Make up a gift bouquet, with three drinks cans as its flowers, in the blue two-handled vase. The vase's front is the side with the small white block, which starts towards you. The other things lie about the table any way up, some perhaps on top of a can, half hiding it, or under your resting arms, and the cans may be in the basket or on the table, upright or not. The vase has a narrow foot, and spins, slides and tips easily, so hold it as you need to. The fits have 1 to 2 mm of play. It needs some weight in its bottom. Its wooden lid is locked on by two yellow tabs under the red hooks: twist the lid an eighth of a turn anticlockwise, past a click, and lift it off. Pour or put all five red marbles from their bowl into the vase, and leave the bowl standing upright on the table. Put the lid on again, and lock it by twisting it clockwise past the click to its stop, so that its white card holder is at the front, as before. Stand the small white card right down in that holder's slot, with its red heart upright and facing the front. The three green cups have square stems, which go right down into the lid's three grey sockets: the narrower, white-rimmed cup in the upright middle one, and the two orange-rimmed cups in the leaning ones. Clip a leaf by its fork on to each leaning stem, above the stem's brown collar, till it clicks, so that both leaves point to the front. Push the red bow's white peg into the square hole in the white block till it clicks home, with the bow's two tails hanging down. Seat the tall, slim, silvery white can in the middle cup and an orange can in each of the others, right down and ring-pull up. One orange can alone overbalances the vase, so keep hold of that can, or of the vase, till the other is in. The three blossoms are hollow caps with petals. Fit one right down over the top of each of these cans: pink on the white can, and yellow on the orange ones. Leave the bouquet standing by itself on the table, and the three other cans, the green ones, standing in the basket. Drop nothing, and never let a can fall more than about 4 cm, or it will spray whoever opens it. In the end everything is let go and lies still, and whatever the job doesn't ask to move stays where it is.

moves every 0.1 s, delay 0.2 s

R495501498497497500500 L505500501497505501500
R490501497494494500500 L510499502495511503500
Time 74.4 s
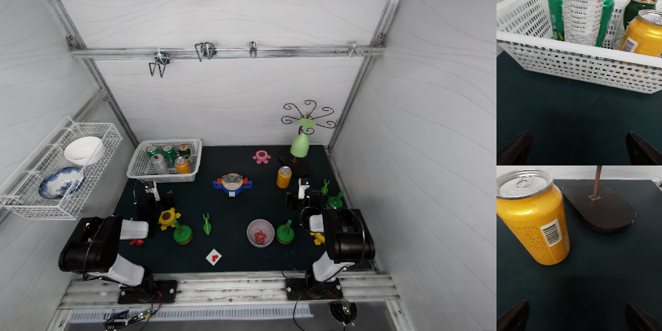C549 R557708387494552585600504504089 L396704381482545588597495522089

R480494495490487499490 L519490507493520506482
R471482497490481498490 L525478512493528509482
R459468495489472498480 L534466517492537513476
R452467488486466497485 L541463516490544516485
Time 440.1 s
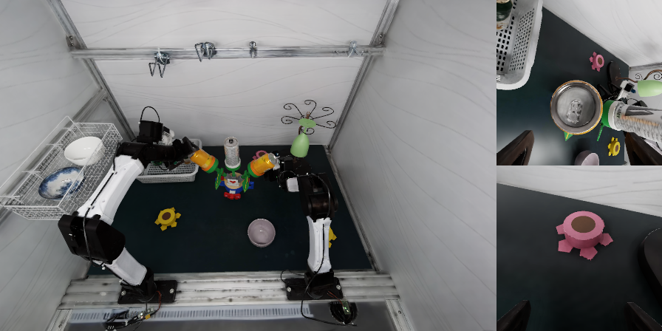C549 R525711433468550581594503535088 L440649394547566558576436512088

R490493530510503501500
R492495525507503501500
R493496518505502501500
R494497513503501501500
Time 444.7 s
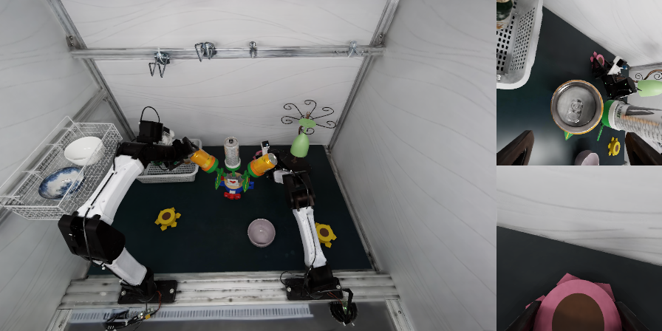C549 R516715460472537589595500530066 L440649393547567558576436512088

R499503499
R500503499
R500503499
R500502499
R500502499
R500502499
R500502499
R500502499
R500502499
R500502499
R500502499
R500502499
R500502499
R500502499
R500502499
R500502499
R500502499
R500502499
R500502499
R500502499
R500502499
R500502499
R500502499
R507498498 L501499499501502502500
R514495496499502499490 L502498497504504504500
R517487490501502500490 L504496494508508508500
R520480484502503500490 L506493490512512511500
R524475475503503500490 L508489486517516515500
R529471469504504500490 L509485484521519518500
R530469463505503501490 L509483483524522521500
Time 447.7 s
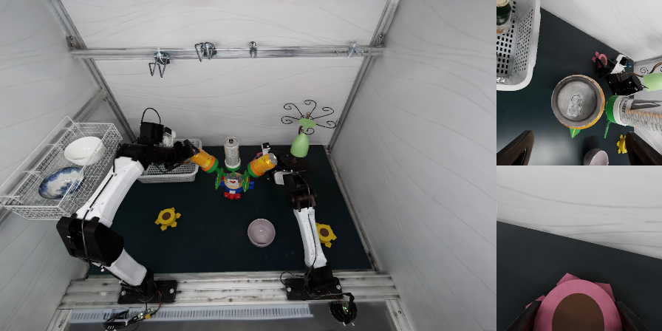C549 R518715454472538588595500530066 L441650390546567558582443501088

R529467461506502501490 L509482483526523523500
R528466461507502502490 L508484482527524525500
R526464461508502502490 L508485480528524526500
R525464461509502502490 L507487482526522523500
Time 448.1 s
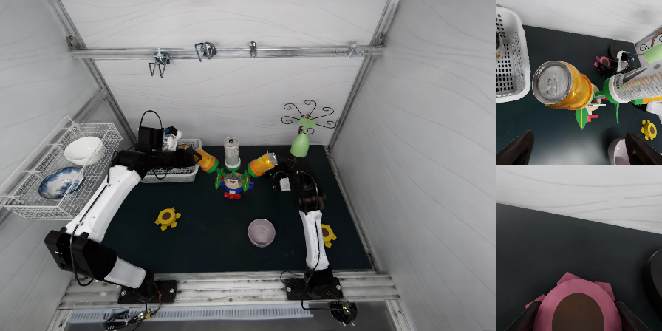C549 R526715438475543587596500528066 L444645383546564561589463472088

R524463460510503502490 L506487484524520521500
R527463461508505503490 L505489490519515516500
R529463462507508505490 L505492494515511512500
R532461463501513510490 L503495499510506507500
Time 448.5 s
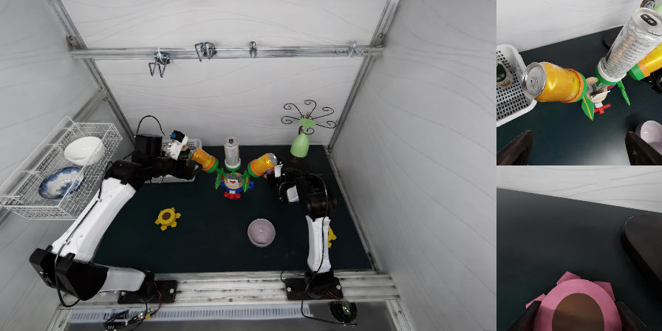C549 R533715420476546586597501526066 L446642376546561565585490448088

R534459462497517515490 L502497501506503503500
R534447466493522520490 L502496503504502501500
R532436471491526524490 L503496503503501500500
R532424474491528525490 L503496503503501499500
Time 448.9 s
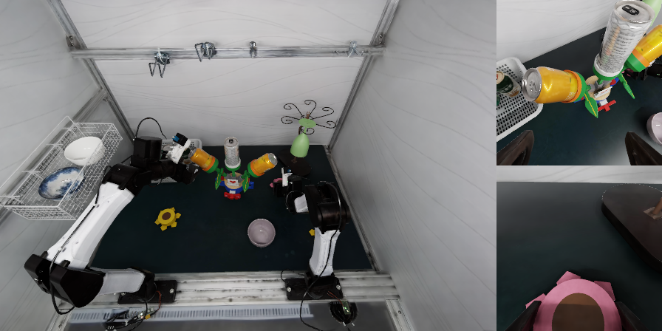C549 R541711404482554582598514512066 L446642375546560566583498444088

R534423471490528525490 L502496503503501499500
R532419474491525521490 L502497503
R527416475492522517490 L502498501
R518414477494516512490 L501498500
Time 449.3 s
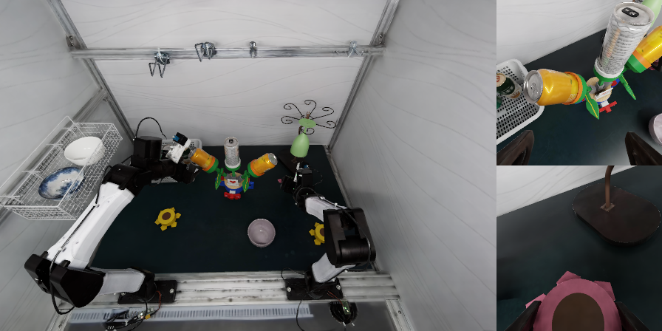C549 R550690396490561579592536483066 L447641376546559567583499444088

R512413477495512508490 L501499500
R506413479497507503490
R501411481500503499490
R491412486503498494490
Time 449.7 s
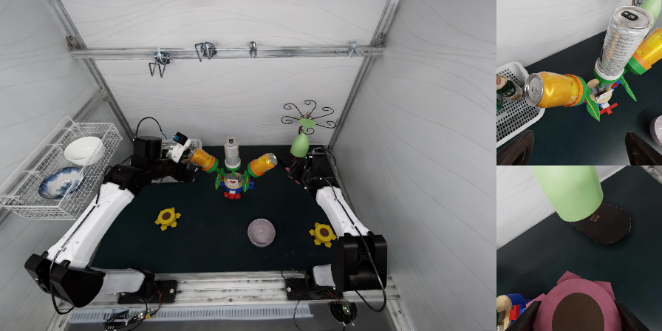C549 R553665392493567574584544469066 L447641376546558567583500444088

R482413491506493490490
R470421502509489486490
R465430509510487483490
R456439516513485481490
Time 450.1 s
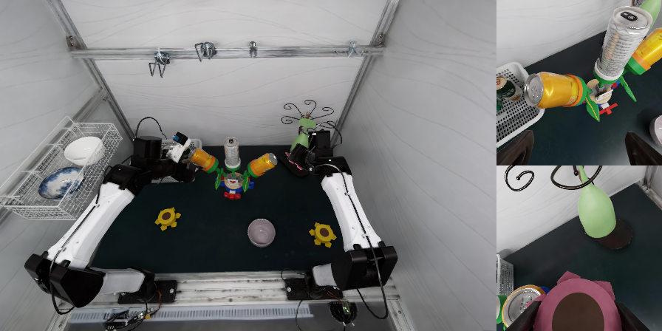C549 R545639390491565576588541476066 L447641376547558567582500443088

R451443520517485480490
R448449521519486481490
R446452521521487483490
R447456520522489486490
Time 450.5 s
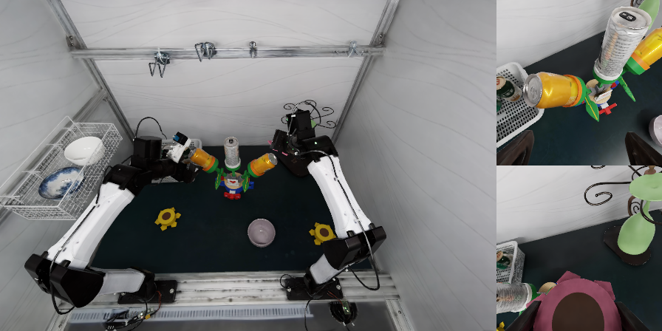C549 R524628396486562577596526497066 L447641376547558567582499443088

R448459518523490488490
R448458515524492491490
R448456514525493494490
R451456511525494497490
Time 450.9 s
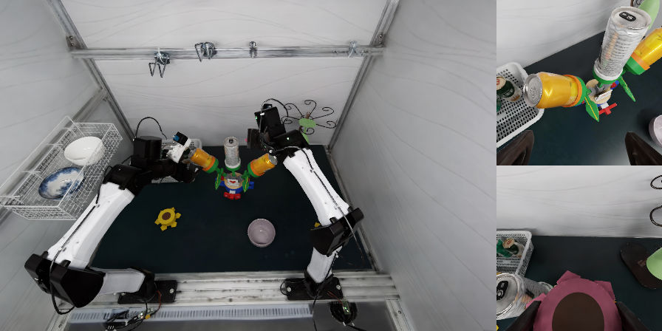C549 R503628399481558580598511515066 L447641376547558567582499443088

R455458510524495499490
R465464509522497501490
R472470508520498503490
R484477507517499504490
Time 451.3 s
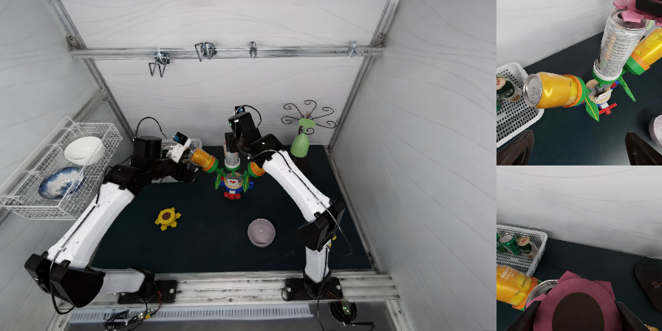C549 R484628399476550583596502526066 L447641376547558567582499443088

R493483507514500504490
R499487503510500503490
R502490498506499501490
R504490498505499500490
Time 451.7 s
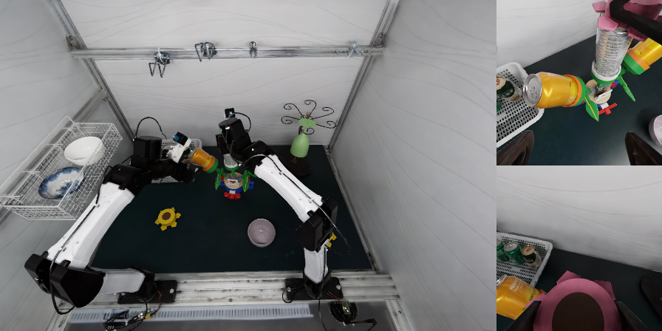C549 R479629401475542587596501527066 L447641376547558567582499443088

R505490499504499500490
R505490498504499499490
R505490499503499499490
R505490498503499499490
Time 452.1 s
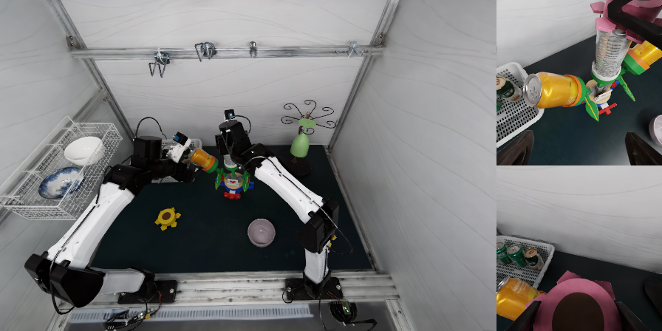C549 R479629401475540588596502527066 L447641376547558567582499443088

R505490498503499499490
R505490498503500499490
R505490499
R504490500
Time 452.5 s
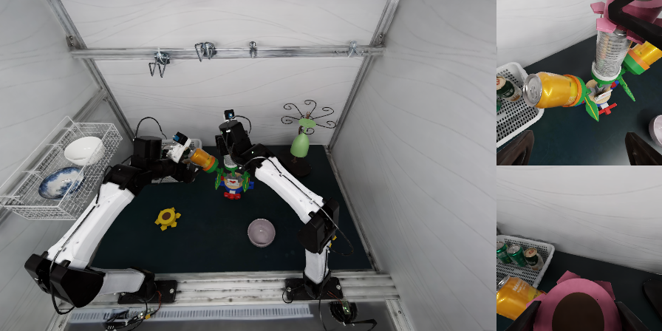C549 R479629401474540588596500528066 L447641376547558567582499443088

R503491500
R503491500
R502491500
R502491500502501502490
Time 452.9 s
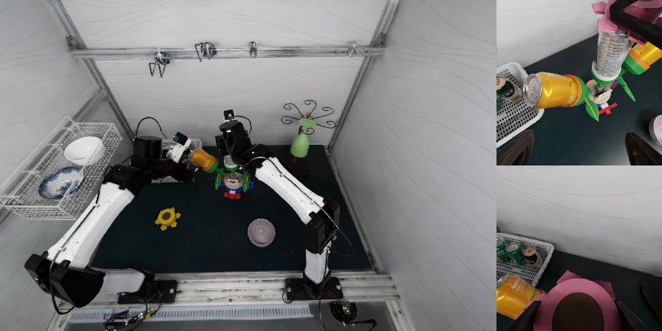C549 R479629401474540588596499528066 L447641376547558567582499443088

R502491500502501502490
R502492500
R501492500
R501492500
R501493500
R500494500
R499495500
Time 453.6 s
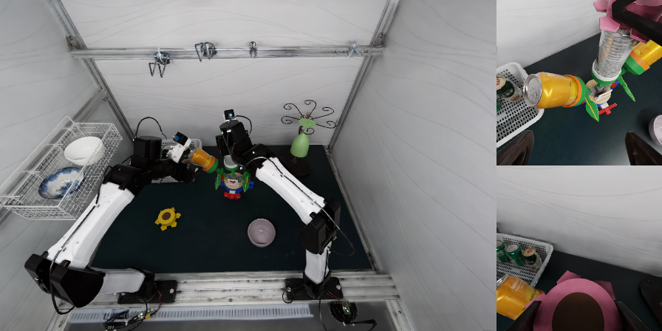C549 R480628400475540588596499528066 L447641376547558567582499443088

R499496501
R499496501
R499496501
R499496501
R499496501
R499497501
R499498501
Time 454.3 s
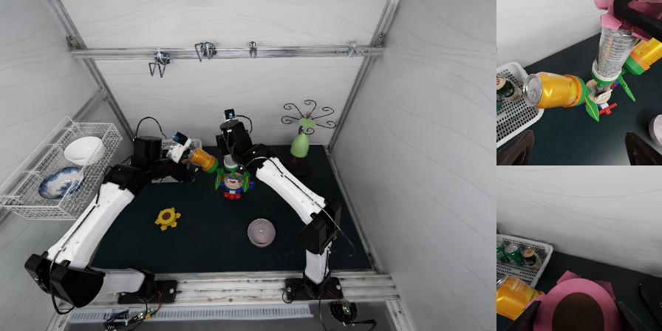C549 R480627400475539589596499528066 L447641376547558567582499443088

hold
hold
hold
hold
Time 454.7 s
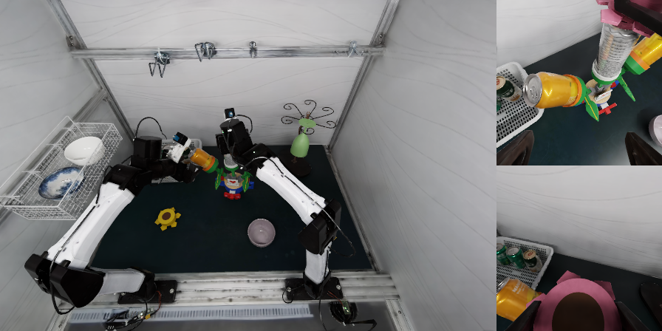C549 R480626400475538589596499528066 L447641376547558567582499443088

hold
R498504500498500498490
R497506499497500497490
R494507500496500496490
R492515502494500495490
R490522502493500494490
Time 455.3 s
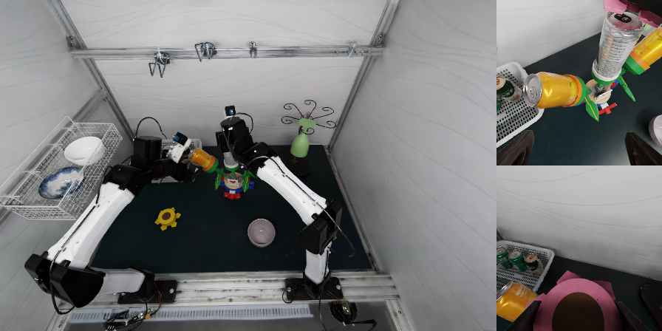C549 R480621400474535590596501527066 L447641376547558567582499443088

R491529502493500493490
R494530501493500493490
R495526502494500494490
R495525502494500494490
